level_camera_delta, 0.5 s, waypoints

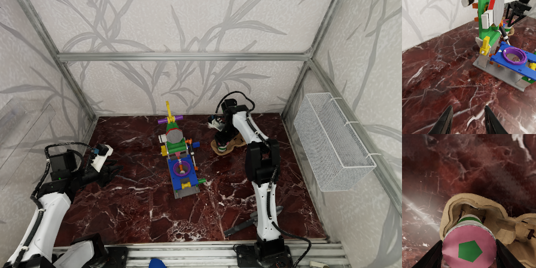R 107 801 606, -18 97 16, 70 1 72, 63. L -328 691 405, 56 50 66, 77 -1 -64, 38. Camera 892, 0 78 63, 100 0 0

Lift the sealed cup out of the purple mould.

R501514504502502501495 L500500500500500500499
